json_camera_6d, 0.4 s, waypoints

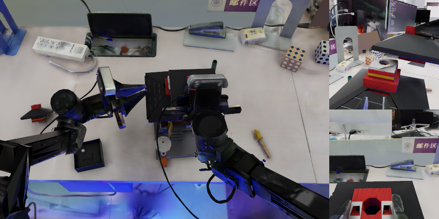R 75 -55 705, -9 -77 63, 100 -4 9, 39. L -56 -50 773, 94 -34 6, 33 81 -49, 18. Camera 862, -1 -48 -88
{"right": {"position": [0.075, -0.055, 0.705], "rotation": [0.041, -0.638, -0.769, 0.995, -0.042, 0.088], "gripper": 0.039}, "left": {"position": [-0.056, -0.050, 0.773], "rotation": [-0.124, -0.480, -0.869, 0.325, 0.807, -0.492], "gripper": 0.018}}

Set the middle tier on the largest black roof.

{"right": {"position": [0.074, -0.057, 0.703], "rotation": [0.053, -0.631, -0.774, 0.994, -0.038, 0.100], "gripper": 0.027}, "left": {"position": [-0.045, -0.032, 0.778], "rotation": [-0.131, -0.444, -0.886, 0.241, 0.853, -0.463], "gripper": 0.017}}
